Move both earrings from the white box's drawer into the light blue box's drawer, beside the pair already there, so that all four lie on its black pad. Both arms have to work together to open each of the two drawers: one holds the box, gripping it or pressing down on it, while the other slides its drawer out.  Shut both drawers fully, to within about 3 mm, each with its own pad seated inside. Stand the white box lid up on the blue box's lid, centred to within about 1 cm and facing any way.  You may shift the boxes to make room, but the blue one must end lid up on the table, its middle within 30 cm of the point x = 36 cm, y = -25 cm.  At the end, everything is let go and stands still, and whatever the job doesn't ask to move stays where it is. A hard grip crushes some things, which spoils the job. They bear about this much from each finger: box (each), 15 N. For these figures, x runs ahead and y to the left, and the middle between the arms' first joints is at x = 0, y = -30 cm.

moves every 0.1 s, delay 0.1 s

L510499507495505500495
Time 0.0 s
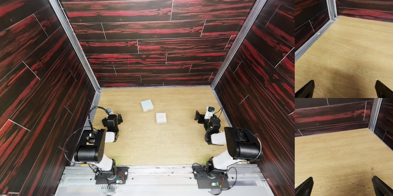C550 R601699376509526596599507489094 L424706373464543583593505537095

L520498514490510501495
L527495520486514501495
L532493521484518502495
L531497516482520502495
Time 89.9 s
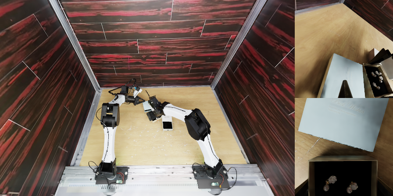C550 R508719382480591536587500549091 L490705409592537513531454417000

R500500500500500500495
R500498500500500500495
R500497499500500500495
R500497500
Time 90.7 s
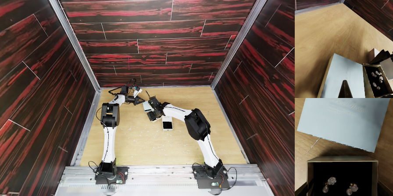C550 R508720382480591536587500549087 L490705409592537513531454417000

R500498500
R500498500
R500498500
R500498500
R500498500
R500498500
R500498500
R500498500
hold
R500498500
R499496500 L502502500
R499495499499501499500 L503504500
R495494497497505499500 L505507500
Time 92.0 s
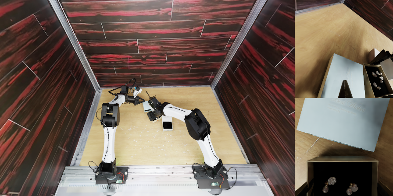C550 R509720381481592535587500549087 L490705409592537513531454417000

R491494497496510498500 L507509499
R488498497495514498500 L508512499
R488507494493516496500 L508515498
R493515492491517495500 L507517497
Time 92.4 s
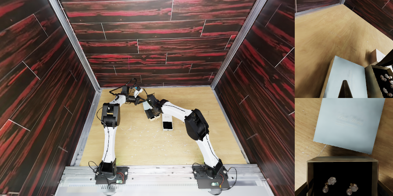C550 R503714382482592535591502542087 L492706410592537514531455416000

R497517493491517494500 L506518497
R502516496493514495500 L505517496
R505515499495511495500 L505517496
R506515501497507496500 L504516496
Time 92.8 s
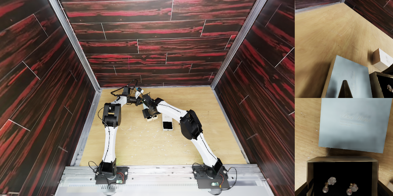C550 R501715381488595530595502531087 L493709410592537514531455416000

R505514504499505497500 L504516496
R505513506499504497500 L503515496
R503512507500504497500 L502515496
R502511507500503498500 L502518494
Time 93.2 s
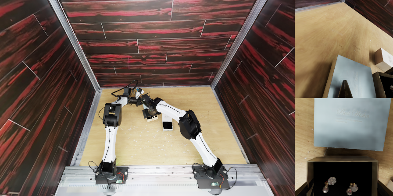C550 R501716381490595529596501530087 L494711411592536514531456416000

R503512505500503498500 L501520494497501500500
R503512504500503498500 L501520493497501501500
R503511504500503498500 L501520492496501501500
R503511504500503498500 L501520492495500502500
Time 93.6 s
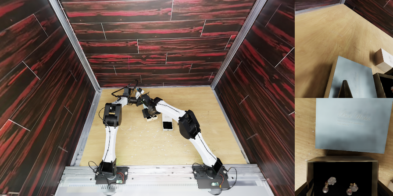C550 R501716381490595529596501530087 L494711411592535515530457415000

R503511504500503498500 L501520492495500502500
R503511504500503498500 L501520492495500502500
R503510503500502498500 L501520492495500502500
R503506502 L500520492495500502500
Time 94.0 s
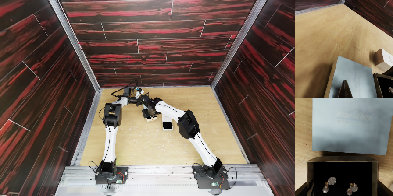C550 R501719382492595529596499528087 L494710411593535515530457415000

R502501502 L500520492495500502500
R501499502 L500519493495500502500
L500519493494500502500
L500519493494499502500
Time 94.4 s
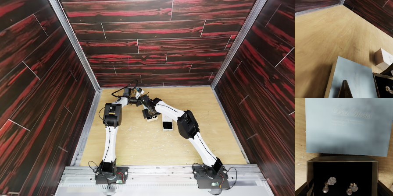C550 R502719382493595529596499527087 L494710411593534514529458414000

L500519493494499503500
L500520493494499503500
L499519493493499503500
L499519493493499503500
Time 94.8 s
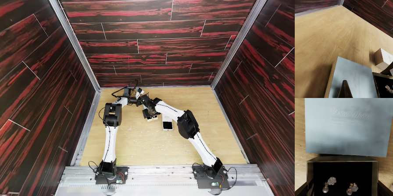C550 R502719382493595530596499527087 L494710411593533514528459413000

L499519493493499503500
L500519493493499503500
R500500500 L500519492493499503500
R501501501500501500500 L500518493493499503500
R501501501 L499519493493499503500
R501502502 L499519493493499503500
R501502503 L500519493493499503500
R500502503500502500500 L500518493493499503500
R500502504 L499518493493499503500
R500502504 L499519493493499503500
R501502503 L500519492493499503500
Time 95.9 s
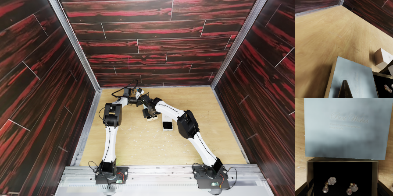C550 R502719384492595530597499526087 L494710411593533514528459413000

R501501503 L500519493493499503500
R501501502 L499519493493499503500
R501501502 L499518493493499503500
R502503500 L499518493493499503500
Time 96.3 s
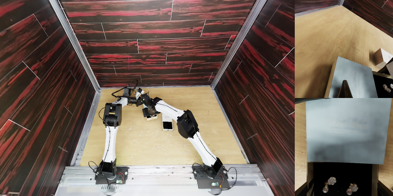C550 R501718385492595531597500526087 L494710411593533514528459413000

R502503500 L500519493493499503500
R502503500 L499519493493499503500
R502503500 L499518493493499503500
R502502500 L499518493493499503500
R502502500 L500519492493499503500
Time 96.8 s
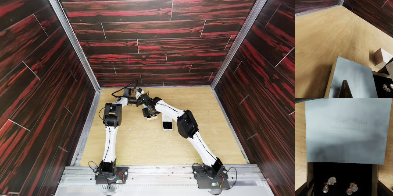C550 R501719385492595531597499526087 L494710411593533514528459413000

R502502500 L500519493493499503500
R502502500 L499518493493499503500
R502502500 L499518493493499503500
R502502500 L499519493493499503500
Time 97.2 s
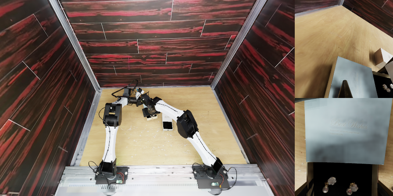C550 R501719385493595530597499526087 L494710411593533514528459413000

R502502500 L500519493493499503500
R502502500 L500519493493499503500
R501502500 L500519493493499503500
R501502500 L499519493493499503500
R501502499 L499519493493499503500
R502502500 L499518493493499503500
R503501500 L500518493493499503500
R504501500 L499519493493499503500
R504501500 L500518493493499503500
R505501500 L500519493493499503500
R505501500 L499519493493499503500
R505501500 L499518493493499503500
R505502500 L500518493493499503500
R505501500500501500500 L499519493493499503500
R504501501499502500500 L499519493493499503500
R503501501499503499500 L499518493493499503500
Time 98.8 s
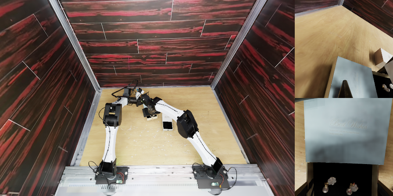C550 R501719385492595531597499526087 L494710411593533514528459413000

R503501501499504499500 L499518493493499503500
R502501501499504499500 L499519493493499503500
R499500501500504500500 L499519493493499503500
R498501500500503499500 L499518493493499503500
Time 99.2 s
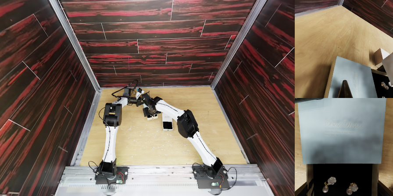C550 R503719385493595530597500523087 L494710411593533514528459413000

R497501500500503499500 L499518494493499503500
R498501499 L499518494493499503500
R498501499 L499518494493499503500
R498501498 L499518494493499503500
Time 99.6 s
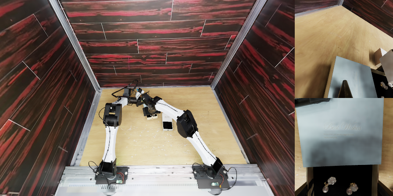C550 R502719386494595530598500520087 L494710411593533514528459413000

R498501498 L499518494493499503500
R498501498 L499518494493499503500
R499501498 L499518494493499503500
R499501498 L499518494493499503500
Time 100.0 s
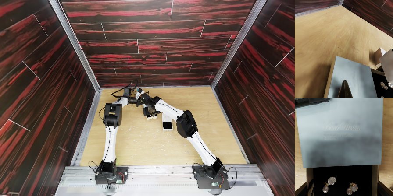C550 R502719386494595531598500520087 L494710411593533514528459413000

R499501498 L499518494493499503500
R499501498 L499518494493499503500
R499501498 L499518494493498503500
R499501498 L499518494493498503500
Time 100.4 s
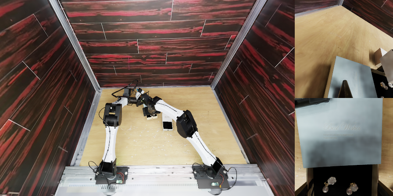C550 R502719386495595531598499519087 L494710411593533514528459413000

L499518494493498503500
L499518493492498503500
R500500499 L499518493492498503500
R500499499 L499518493492498503500
R500498499 L499518494492498503500
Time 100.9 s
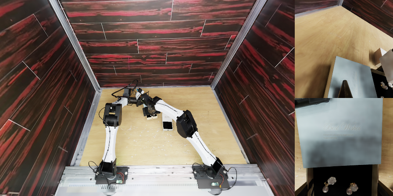C550 R502719386495595531598499519087 L494710411593533514527459413000

R499498500 L499518494492498503500
R499497500501499501500 L499518494492498503500
R499498501502499501500 L499518494492498503500
R500498500502498501500 L499518494492498503500
R500499501503498501500 L499518494492498503500
R500499501503497501500 L499518493492498503500
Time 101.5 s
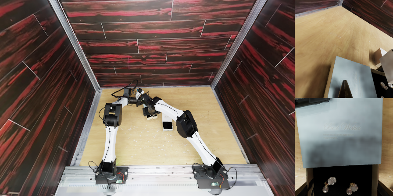C550 R502719386495595532598499519087 L494710411593533514527459413000

R499499502504497501500 L499518493492498503500
R499499502504496501500 L499518494492498503500
R499499502504496501500 L499518494492498504500
R499499503504497502500 L499518494492498504500
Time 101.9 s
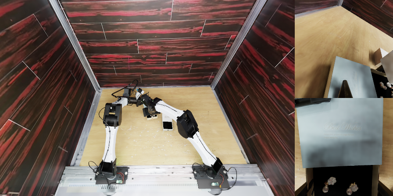C550 R502720386494594534598498521087 L494710411594532514527460413000

R499498504504497502500 L499518494492498504500
R499498503503498502500 L499518494492498504500
R499498503503498501500 L499518494492498504500
R499498503503498501500 L499518494492498504500
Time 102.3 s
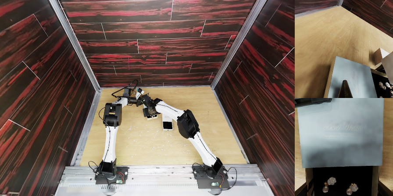C550 R502720386493593536598499522087 L494710411594532514527460413000

R498497503502498501500 L499518494492498504500
R499497503502498501500 L499518494492498504500
R499498503 L499518494492498504500
R499498502 L499518494492498504500
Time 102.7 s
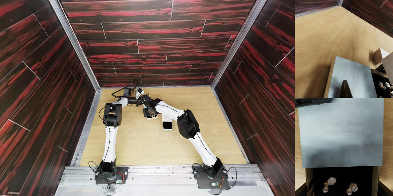C550 R502720386493593536597499522087 L494710411594532514527460413000

R499498502 L499518494492498504500
R499498502 L499518494492498504500
R499498502 L499518494492498504500
R499498502 L499518494492498504500
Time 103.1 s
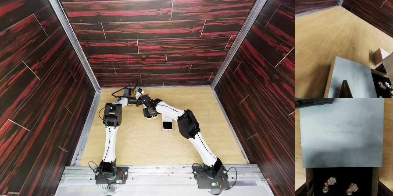C550 R502720387493593537597499523087 L494710411594532514527460413000

R499498501 L499518494492498504500
R498498501 L499518494492498504500
R498498501 L499518494492498504500
R498498501 L499518494492498504500
R499498501 L499518494492498504500
R499499501 L499518494492498504500
R499500502 L499518494492498504500
R499500503 L499518494492498504500
R498499504 L499518494492498504500
R498499505 L499518494492498504500
R498499507 L499518494492498504500
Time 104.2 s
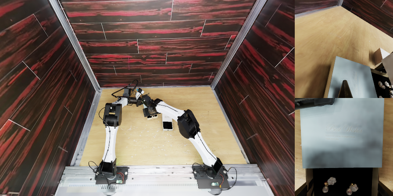C550 R502720387492593537597499524087 L494710411594532514527460413000

R498499507 L499518494492498504500
R498500506 L499518494492498504500
R498500504 L499518494492498504500
R498500503 L499518494492498504500
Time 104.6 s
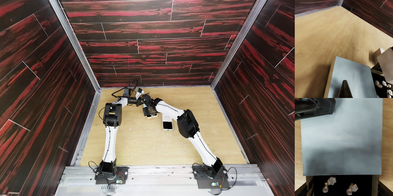C550 R502720390492592538597499523087 L494710411594532514527460413000

R499500502 L499518494492498504500
L499518494492498504500
L499518494492498504500
L499518494492498504500
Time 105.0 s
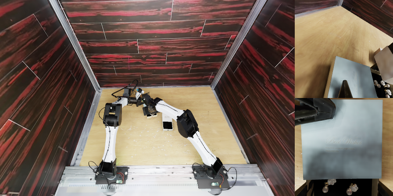C550 R502720390492592538597499523087 L494710411594532514527460413000

L499518494492498504500
L499518494492498504500
L499518494492498504500
L499518494492498504500
